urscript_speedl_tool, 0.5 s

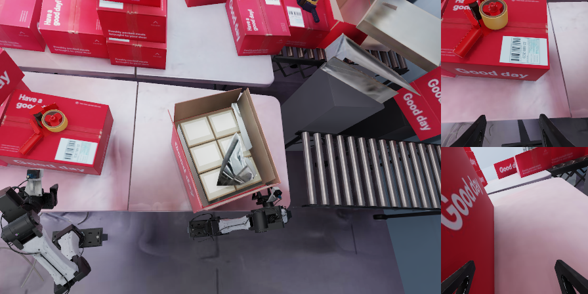R 558 1330 247, -21 19 96, 95 29 15, 94. L -389 1085 166, 0 74 67, 100 1 0, 61. Camera 1415, 23 92 31, 97 -24 0

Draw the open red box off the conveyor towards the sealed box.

speedl(in_tool([-0.005, -0.014, -0.003, -0.01, -0.02, -0.10]), a=5) # right
rq_move(0) # right
speedl(in_tool([0.000, 0.000, 0.000, 0.00, 0.00, 0.00]), a=5) # left
rq_move(89) # left
